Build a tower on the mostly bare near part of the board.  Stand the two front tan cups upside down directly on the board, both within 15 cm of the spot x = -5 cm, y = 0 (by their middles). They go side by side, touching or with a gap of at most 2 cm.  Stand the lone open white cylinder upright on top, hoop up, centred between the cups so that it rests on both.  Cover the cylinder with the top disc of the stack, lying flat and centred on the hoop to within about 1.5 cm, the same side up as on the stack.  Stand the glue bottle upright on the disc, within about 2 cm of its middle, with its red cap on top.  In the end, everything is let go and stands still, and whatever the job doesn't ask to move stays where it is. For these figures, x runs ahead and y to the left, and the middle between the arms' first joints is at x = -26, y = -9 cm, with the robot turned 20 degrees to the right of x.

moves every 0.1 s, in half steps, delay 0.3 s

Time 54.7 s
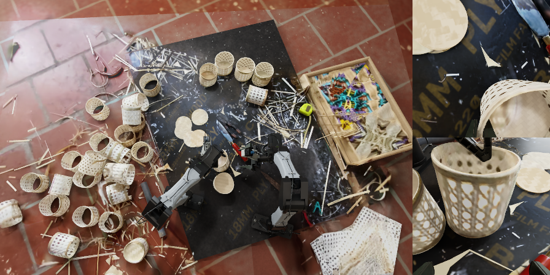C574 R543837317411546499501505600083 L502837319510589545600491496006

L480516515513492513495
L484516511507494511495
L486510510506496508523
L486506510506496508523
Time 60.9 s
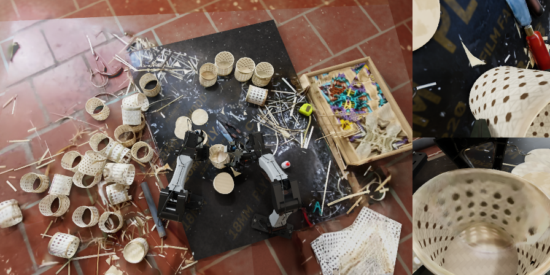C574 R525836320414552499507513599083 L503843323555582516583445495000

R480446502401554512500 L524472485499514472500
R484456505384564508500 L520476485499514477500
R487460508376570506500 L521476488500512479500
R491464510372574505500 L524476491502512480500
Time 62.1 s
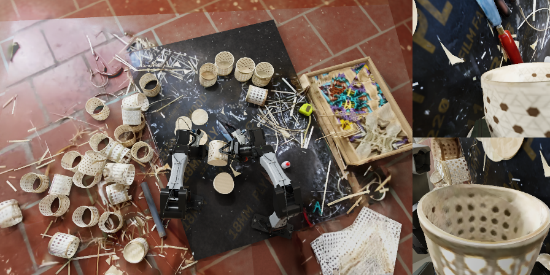C574 R521824320411546500542583464083 L503839322567573513574433493000

R496484507381566497500 L511474499502504488500
R494486506383564498500 L506474500502504488500
R495502496415546483500 L504486489502498501500
R497518489447524470500 L502498480505492512500
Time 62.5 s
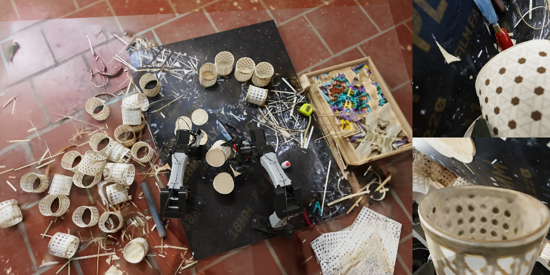C574 R521822321412547502520541411083 L504838322569572512573432493000

R496534486475506460500 L497508470503488524500
R492552480490496455500 L490524461498482533500
R490566478495490452500 L487536456495480536500
R491568476497488451500 L488540454493478535500
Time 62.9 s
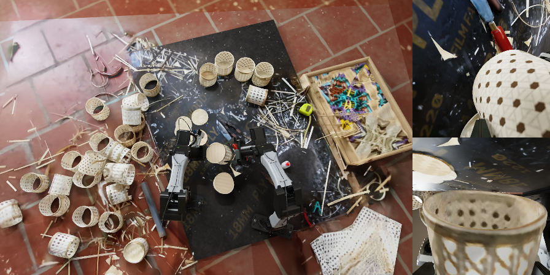C574 R522822321416555499504504400083 L504835320565574515576435491000

R490566480503484453500 L487538456493476535500
R487556483506484456500 L487540456491474535500
R483538488507486471500 L488540467491478529500
R481520494509490484500 L487542475491480520500
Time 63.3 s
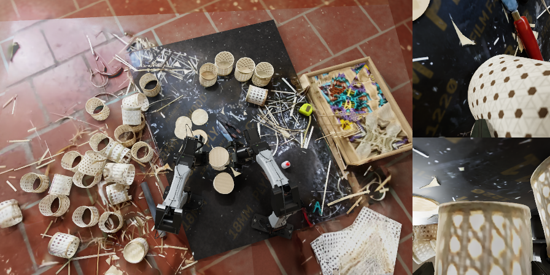C574 R523833316434574492506495400083 L502839314548586518587452496000

R480508496508492496500 L485544480492484518500
R482512492507494498500 L487546481494488517500
R489506496506494502500 L478538482496492513500
R492498499503496503500 L467530485497492510500
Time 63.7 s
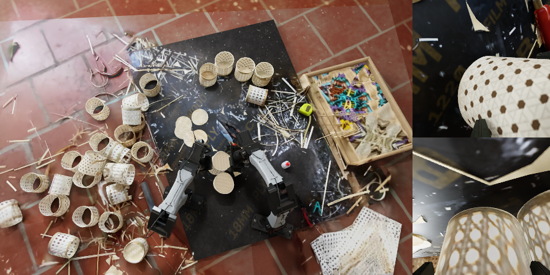C574 R524840313447584490510495401083 L502841310538591519592461502000

R495494503503496503507 L456524486498494508500
R496492505503496503507 L448522485497496510500
R520482509 L437508486497496516500
R542472512 L432494488500496519500
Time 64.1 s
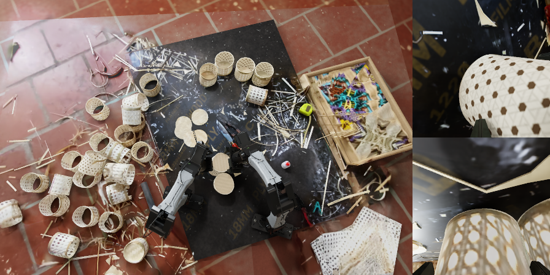C574 R523842312447584490511496401086 L502842308539590518591460504000

R553462517506498502500 L445484501506496521500
R554454528511500504500 L457480515513498519500
R543448531515498505500 L462490513508496521500
R533446528516496503500 L459500510505494523500
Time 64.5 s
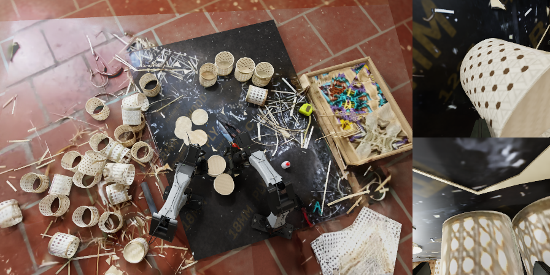C574 R527842311448584486512491401089 L498838304541590514590458505000

R527446528518496504500 L461504510505492523500
R525450527518498504500 L459506510503492522500
R524452525516498503500 L459508510503490522500
R524454523514498502500 L459508510503490522500
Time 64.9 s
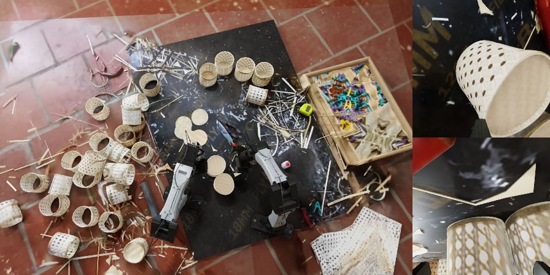C574 R533839312447584486512491401089 L498835305542589515590457502000

R522454524514498502500 L459510510503490522500
R524454525514500502500 L459510510503490522500
R520458523514500502500 L461512510503492522500
R514462521514500502500 L461514508503492522500
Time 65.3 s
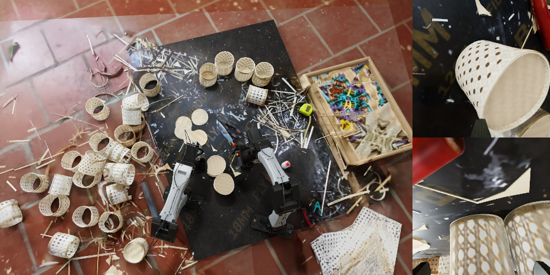C574 R535837313447584486513491401089 L497833305542589515590457503000

R511464518514500502500 L461516508503490524500
R509466518514500502500 L460518508503490524500
R509466518514500502500 L461518508503490524500
R511466518512500502500 L460518508503490524500
